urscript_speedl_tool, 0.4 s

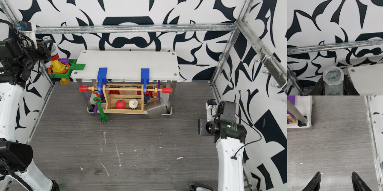R 271 672 376, 2 83 56, 100 1 -6, 53. L -410 409 631, 16 10 98, 99 2 -16, 30. Camera 889, 0 77 63, 100 1 0

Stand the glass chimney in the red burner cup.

speedl(in_tool([0.000, 0.000, 0.000, 0.00, 0.00, 0.00]), a=5) # right
rq_move(109) # right
speedl(in_tool([-0.004, -0.003, -0.013, 0.02, 0.02, -0.01]), a=5) # left
rq_move(193) # left
